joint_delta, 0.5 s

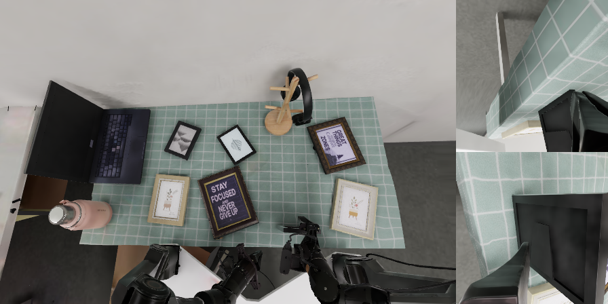R joints 101 62 -20 -44 57 38, 101 -149 144, 53 11 -84, 85 -6 52, 95. L joints -110 105 -33 87 34 62, 22 -23 60, 41 -47 -78, 89 41 22, 0. Camera 153 8 893, 27 10 -96, 4 -100 -9

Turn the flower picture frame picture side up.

R467532516497365511481 L487476540504480511500
